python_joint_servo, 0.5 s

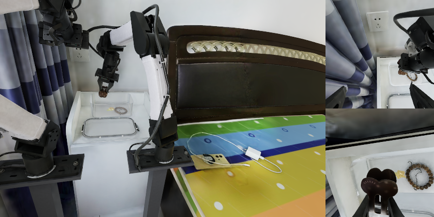R joints 24 113 93 -56 -5 32, 389 18 113, 19 20 -96, -8 -97 -22, 25. L joints -23 53 66 -49 -19 -12, 274 129 323, 84 2 -54, 1 -100 -2, 92. Camera -413 -2 431, 84 -31 -44, -28 -95 14
right.servo_j([0.427, 1.976, 1.626, -0.969, -0.095, 0.550])
right.gripper.move(0.025)
left.servo_j([-0.397, 0.921, 1.157, -0.859, -0.337, -0.209])
left.gripper.move(0.092)

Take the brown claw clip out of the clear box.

right.servo_j([0.564, 1.584, 1.168, -0.960, -0.066, 0.565])
right.gripper.move(0.020)
left.servo_j([-0.388, 0.942, 1.431, -0.958, -0.086, -0.039])
